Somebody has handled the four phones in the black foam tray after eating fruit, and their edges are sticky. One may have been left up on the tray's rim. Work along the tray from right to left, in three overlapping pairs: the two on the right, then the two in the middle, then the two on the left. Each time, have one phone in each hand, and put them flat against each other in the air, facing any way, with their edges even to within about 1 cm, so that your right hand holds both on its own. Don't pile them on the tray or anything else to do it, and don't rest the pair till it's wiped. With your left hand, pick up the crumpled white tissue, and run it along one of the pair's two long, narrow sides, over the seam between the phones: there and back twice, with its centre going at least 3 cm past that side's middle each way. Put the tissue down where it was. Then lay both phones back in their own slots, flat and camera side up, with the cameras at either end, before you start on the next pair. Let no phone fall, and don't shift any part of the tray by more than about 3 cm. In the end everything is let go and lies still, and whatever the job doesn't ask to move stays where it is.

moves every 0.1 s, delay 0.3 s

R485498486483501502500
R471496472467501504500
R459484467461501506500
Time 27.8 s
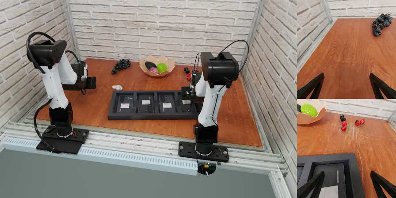C537 R563663486513551585599490491092 L408663512492547588600508505092

R458483460459501506500
R458507447452502505500
R457521440448503504500
R451521452454501502500
R446514464460499501500
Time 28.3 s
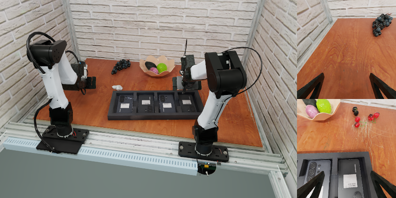C537 R545652481503576565600497500092 L408663512492547588600508505092

R464506475474500500500
R485502481484502500500
R502501482490504499500
R505500488494503499500
R503499493496502499500
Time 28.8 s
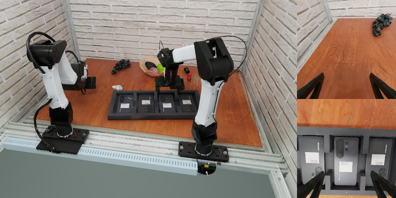C537 R525657472498596529600500505092 L408663512492547588600508505092

R502498496497502499500
R502497497
R501498499
hold
hold
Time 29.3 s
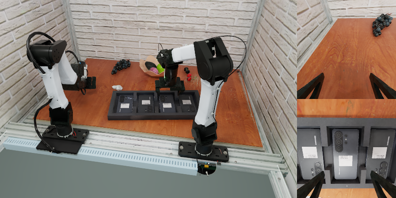C537 R526657470500597524600500503092 L408663512492547588600508505092

hold
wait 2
R496511510502500501500
R493521518504500502500
R494530516503500501500
R497534509501500500500
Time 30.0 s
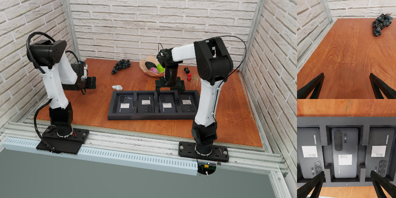C537 R527657469500597523600499502092 L408663512492547588600508505092

R500526502
R500515500
R500507501
R501505500
R501505498
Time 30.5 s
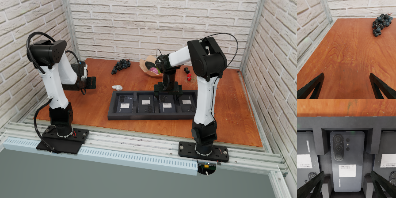C537 R525667473500597523600499502092 L408663512492547588600508505092

R502505497
R502504497
R501502499
hold
hold
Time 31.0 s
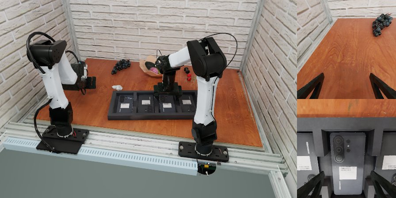C537 R525668473500597524600499502092 L408663512492547588600508505092

hold
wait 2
R500505501
R500510502501500500500
R501514501
R501517500499500499500
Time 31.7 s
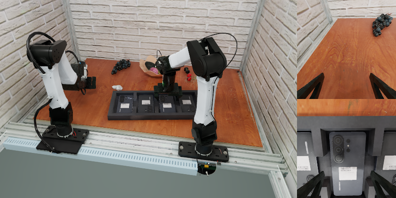C537 R525668473500597525600500502092 L408663512492547588600508505092

R501515501
R500513502
R500508501
R500505501
R500504501
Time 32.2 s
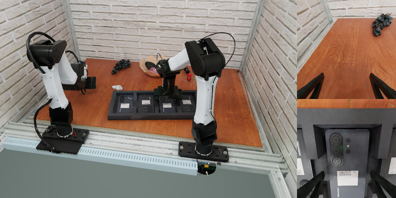C537 R525673473500597524600499502092 L408663512492547588600508505092

R501503501
R501504500
R501503500
R501502500
hold
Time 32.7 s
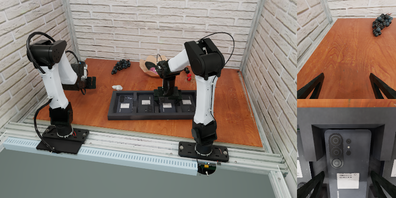C537 R525674473500597524600500502092 L408663512492547588600508505092

hold
hold
R500500500500500500460
R500500500500500500460
R500500500500500501460
R500500500500500500460
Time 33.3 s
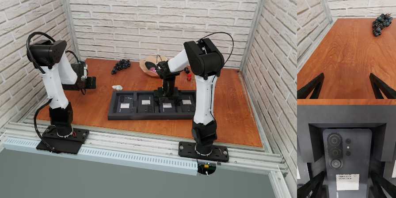C537 R525674473501597524600499502078 L408663512492547588600508505092

R500500500500500500460
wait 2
R500499500
R500497501
R501493501499500500490 L509496502502505498500
R502488501498500500490 L518491504504509496500
R503478499496500499490 L542477505510521491500
R504469497495500498490 L564463506516532488500
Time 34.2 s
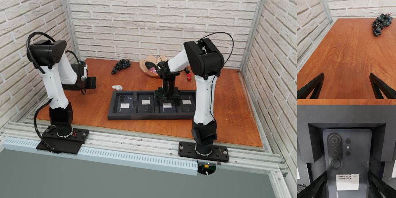C537 R525674473501597524600499502078 L408663512492547588600507505092

R497455502498490499490 L578451500521540486500
R491445507500480501490 L583442493523544486500
R484442510503465502490 L582438481525545487500
R478442511504454504490 L581435472526547487500
R475446507505447504490 L576436459526548489500
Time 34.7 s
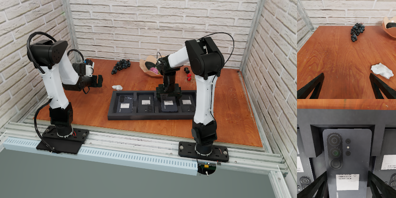C537 R526667473503598518600496507078 L428656513528536589596495472092

R475449504505443504490 L571437450527549490500
R475450501507442504490 L564440438528549492500
R476450500508441505490 L559443429529550493500
R475450498510441505490 L549451422529549495500
R475450497512441505490 L541457418529549497500
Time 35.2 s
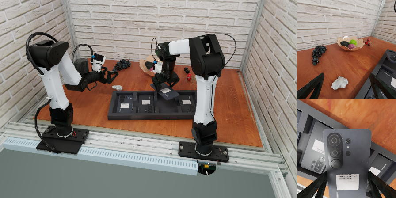C537 R519651478489597519580497560078 L456637501576508564565496424092

R475451495514442505490 L535468436523536498500
R476452493515442506490 L532477455517524499500
R478452495515449507490 L529482473512515499500
R479451497515455507490 L526483486509509498500
R483463497511469507490 L516485495507505498500
